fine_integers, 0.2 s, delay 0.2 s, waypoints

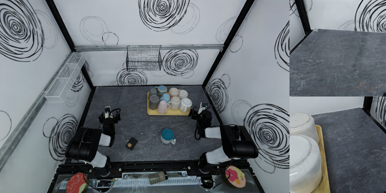R 374 -358 101, 91 -20 -36, -23 -97 -6, 95. L 356 317 120, 96 23 -19, 22 -97 -6, 94. Camera -131 69 875, 65 -2 -76, -3 -100 0
37403,-35812,10103,24967,-3526,17333,9460,35637,31694,12029,-22753,-1977,-18702,9407

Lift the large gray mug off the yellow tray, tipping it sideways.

36456,-33786,11103,26422,-2054,15644,9460,35637,31694,12029,-22753,-1977,-18702,9407
